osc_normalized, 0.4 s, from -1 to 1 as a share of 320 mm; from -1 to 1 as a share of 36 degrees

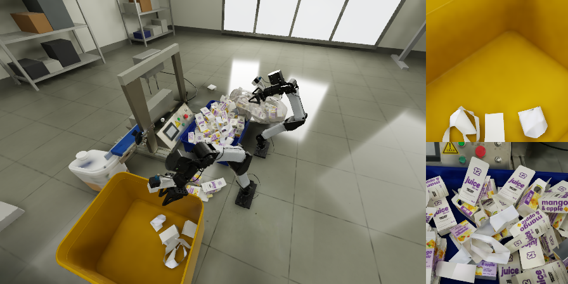R 143 -224 440, 85 -2 -53, 2 -100 7, 95. L 261 605 401, 42 63 -65, 83 -56 0, 40. Camera -44 810 1017, 30 -65 -70, -91 -42 0

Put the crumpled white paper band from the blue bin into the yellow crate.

[0.000, 0.000, 0.000, 0.000, 0.000, 0.000, -1.00, 0.145, -0.125, -0.023, -0.044, 0.009, -0.198, 0.15]
